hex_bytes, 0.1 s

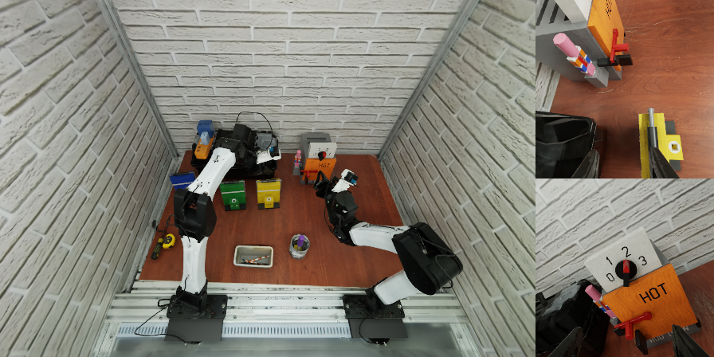R 241 662 533, -1 1 100, 87 50 1, 70. L 8 664 584, 69 69 23, 8 25 -97, 39. Camera 885, 1 78 62, 100 -1 0

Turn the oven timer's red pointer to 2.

8017FE7D88008008003A48008008008008008008F3
